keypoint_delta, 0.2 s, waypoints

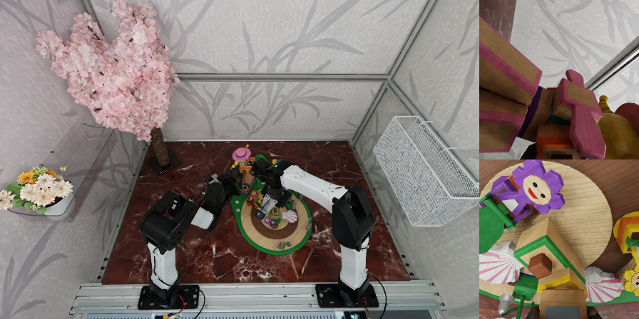R 152 798 449, 15 98 16, -77 1 64, 31. L 0 730 552, 46 -1 89, -41 -89 20, 31. Camera 882, 0 77 64, 100 0 0

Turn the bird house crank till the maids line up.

R474513485470502506518502466 L500500500512527494488473506
